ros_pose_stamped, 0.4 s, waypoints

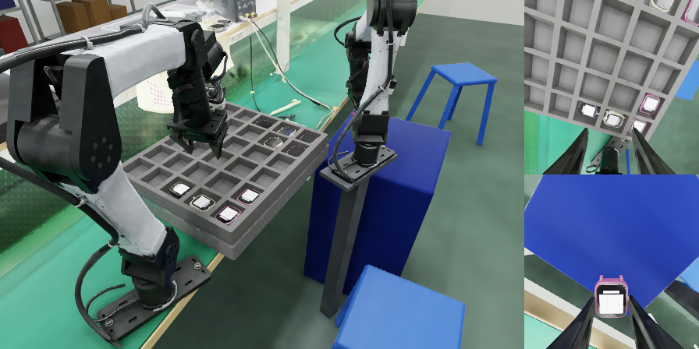R 172 -530 16, -13 -17 -98, -85 52 3, 41. L 128 103 168, 12 -17 -98, -84 -54 -1, 55. Camera -402 403 581, 59 -51 -62, -65 -76 0
right_pose: {position: {x: 0.1722, y: -0.5297, z: 0.0161}, orientation: {x: 0.486, y: -0.867, z: 0.042, w: 0.102}}
right_gripper: {position: 0.0410}
left_pose: {position: {x: 0.1281, y: 0.1027, z: 0.1679}, orientation: {x: 0.873, y: -0.477, z: 0.091, w: 0.046}}
left_gripper: {position: 0.0550}

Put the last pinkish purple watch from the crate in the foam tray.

right_pose: {position: {x: 0.1880, y: -0.4426, z: 0.0858}, orientation: {x: 0.779, y: -0.621, z: 0.063, w: 0.061}}
right_gripper: {position: 0.0345}
left_pose: {position: {x: 0.1246, y: 0.1780, z: 0.1711}, orientation: {x: 0.893, y: -0.432, z: 0.116, w: 0.043}}
left_gripper: {position: 0.0551}
